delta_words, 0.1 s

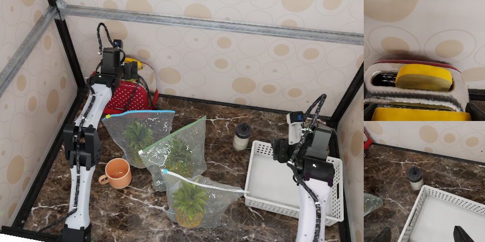R 322 855 592, -12 62 77, 99 4 12, 66. L -229 922 1010, 9 49 87, 99 0 -10, 93. Camera 1168, 0 79 62, 100 -1 0

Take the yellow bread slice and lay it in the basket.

R left 10 up 3 away 1 tipaway 2 ccw 2 tipleft 1 close 1 L left 1 up 38 tipaway 5 tipright 1 close 4
